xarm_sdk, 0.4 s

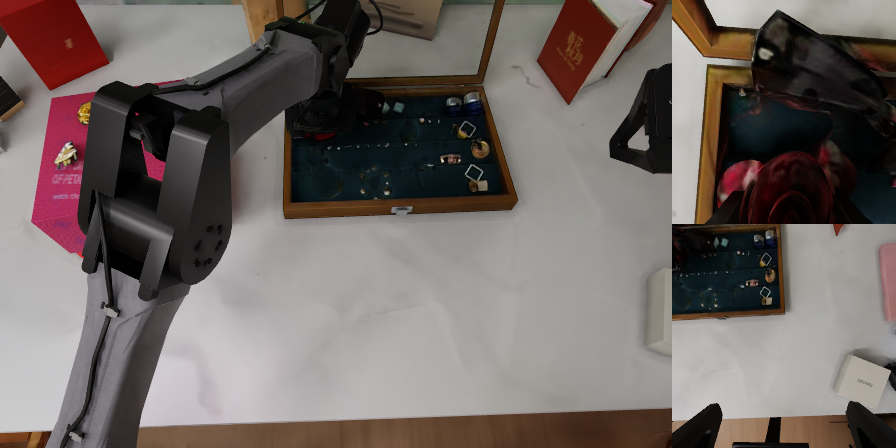R 275 -272 305, 44 0 -90, 0 -100 0, 92. L 545 31 34, 44 5 -90, 13 -99 0, 50. Camera 56 -2 559, 49 1 -87, 1 -100 0
right.set_servo_cartesian([275.1, -271.9, 304.8, -179.8, -26.4, 0.1])
right.set_gripper_position(850)
left.set_servo_cartesian([544.7, 30.7, 34.2, 179.7, -26.2, 7.3])
left.set_gripper_position(459)

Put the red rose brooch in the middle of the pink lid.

right.set_servo_cartesian([275.0, -271.9, 304.9, -179.8, -26.4, 0.2])
left.set_servo_cartesian([545.6, 29.5, 32.9, 179.2, -26.4, 7.6])
left.set_gripper_position(434)
